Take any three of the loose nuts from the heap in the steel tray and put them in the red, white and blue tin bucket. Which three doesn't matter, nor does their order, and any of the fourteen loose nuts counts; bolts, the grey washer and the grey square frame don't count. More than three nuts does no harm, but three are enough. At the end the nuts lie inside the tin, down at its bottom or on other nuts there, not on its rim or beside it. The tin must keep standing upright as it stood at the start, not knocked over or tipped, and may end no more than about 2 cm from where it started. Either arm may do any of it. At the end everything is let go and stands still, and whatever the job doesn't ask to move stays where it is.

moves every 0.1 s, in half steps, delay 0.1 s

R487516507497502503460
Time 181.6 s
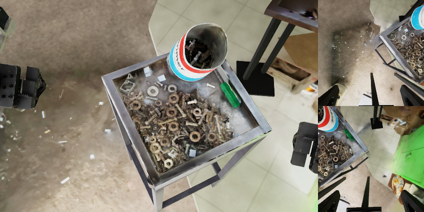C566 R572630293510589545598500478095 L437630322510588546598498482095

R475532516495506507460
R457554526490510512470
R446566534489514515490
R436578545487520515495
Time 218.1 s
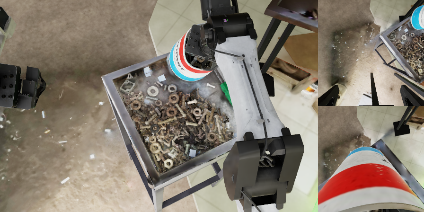C566 R530673369497589545596515477033 L437630322510588546598498482094

R498500511
R499500513
R499500513
R501486506
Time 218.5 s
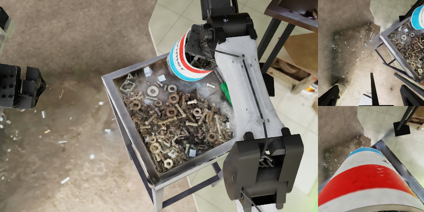C566 R530673369497589545596515477032 L437630322510588546598498482094

R502468500505500503500
R504442489507500503500
R504418481507500503500
R502388465511500504500
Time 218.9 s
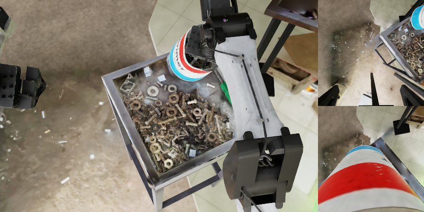C566 R530673368497590543596514476032 L437630322510588546598498482094

R499360451517498504500
R507352437522500505540
R515360429522500505540
R518392435515500505540
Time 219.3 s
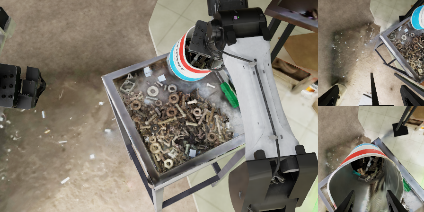C566 R531658361497588547596516477060 L437630322510588546598498482094

R515420446513500503524
R511454467507500503515
R506472480
R503476493507498503500
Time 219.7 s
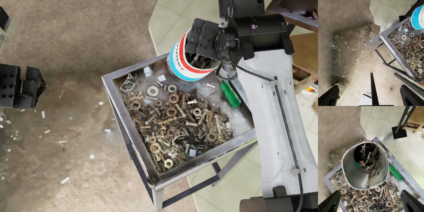C566 R533648354496586551596518477093 L437630322510588546598498482094

R501476496507498503500
R501476496507498503500
R502472498509498502500
R502472498509498502500
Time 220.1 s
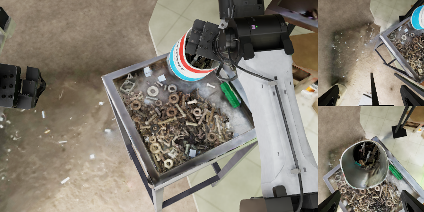C566 R533648353496586550596517477093 L437630322510588546598498482094

R502472498509498502500
R502472498509500502500
R502472498509500502500
R502474498509500502500
R502474500507500503500
R502476500507500503500
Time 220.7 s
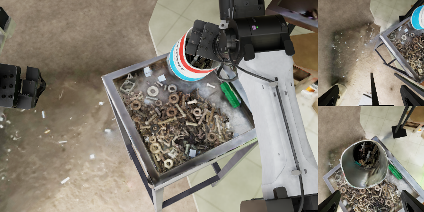C566 R533648353496586550596517477093 L437630322510588546598498482094

R500474500509500502500
R500474500509500502500
R500474500509500502500
R500474500509498502500
R500474500509498502500
R500476502507500503500
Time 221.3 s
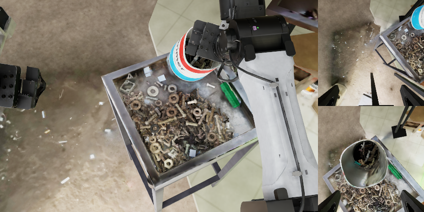C566 R533648352496586550596518477093 L437630322510588546598498482094

R501482504507500503500
R501484504
R501484504
R501484504
R501484504
R501486504
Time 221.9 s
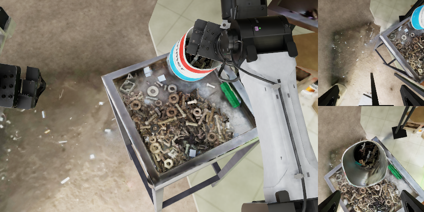C566 R534647352496586551596518478093 L437630322510588546598498482094

R498488502
R498494502
hold
hold
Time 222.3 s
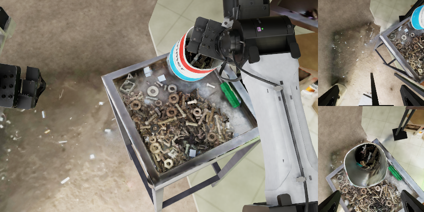C566 R534645353495585553596519478093 L437630322510588546598498482094

hold
hold
hold
hold
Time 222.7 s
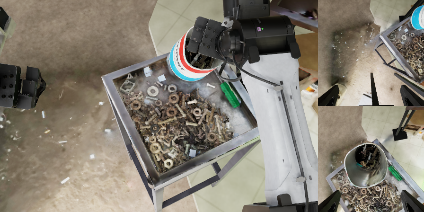C566 R534645353495584553596519478093 L437630322510588546598498482094

hold
hold
hold
hold
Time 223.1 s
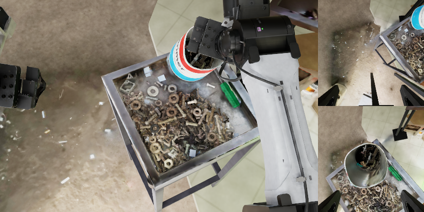C566 R534645353495584553596519478093 L437630322510588546598498482094

hold
hold
hold
hold
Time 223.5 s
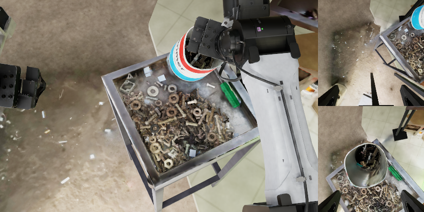C566 R534645353495584553596519478093 L437630322510588546598498482094

done
